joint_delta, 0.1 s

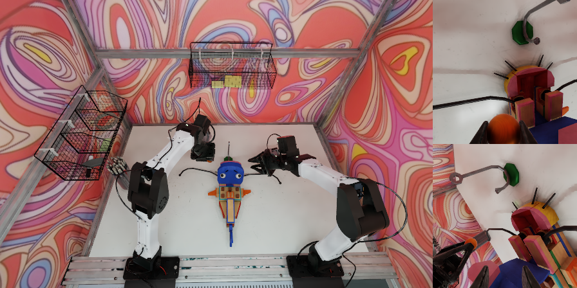R joints 15 96 61 -14 -37 72, 378 -97 138, 34 73 -59, -52 -38 -77, 32. L joints -23 116 104 -62 13 -19, 402 91 141, 16 -31 -94, -12 -95 30, 29. Camera -116 69 891, 63 -1 -78, -1 -100 0

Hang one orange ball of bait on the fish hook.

R500500500500500500499 L465612617627550401497
